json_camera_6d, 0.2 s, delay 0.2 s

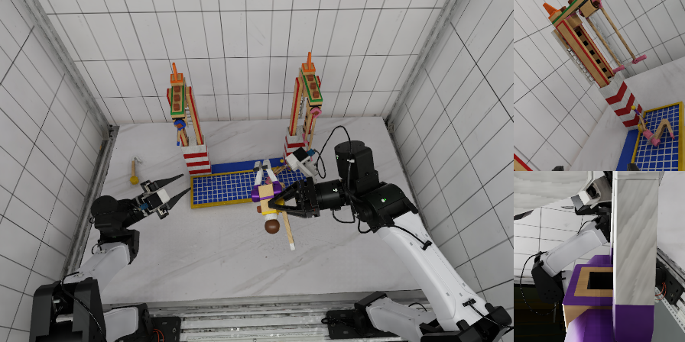R 40 73 649, -96 20 17, 23 32 92, 31. L -192 34 786, 85 -48 21, 47 88 9, 34. Camera 933, 0 -55 -83
{"right": {"position": [0.040, 0.073, 0.649], "rotation": [-0.134, -0.926, 0.353, 0.227, 0.319, 0.920], "gripper": 0.031}, "left": {"position": [-0.192, 0.034, 0.786], "rotation": [0.233, -0.022, -0.972, 0.473, 0.876, 0.094], "gripper": 0.034}}

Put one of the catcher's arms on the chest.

{"right": {"position": [0.050, 0.065, 0.669], "rotation": [-0.126, -0.991, -0.052, 0.229, -0.080, 0.970], "gripper": 0.000}, "left": {"position": [-0.242, -0.015, 0.825], "rotation": [0.198, -0.387, -0.901, 0.679, 0.717, -0.159], "gripper": 0.038}}
